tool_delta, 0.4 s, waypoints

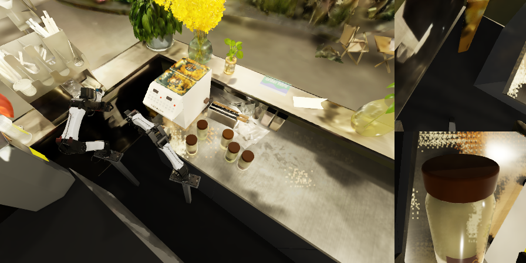R -360 1105 756, 28 89 37, 26 -44 86, 93. L -643 944 819, 13 80 58, 99 -5 -14, 93. Camera 1226, 0 84 54, 100 0 0

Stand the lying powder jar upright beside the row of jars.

R537505505499508500501 L500500499500500500501
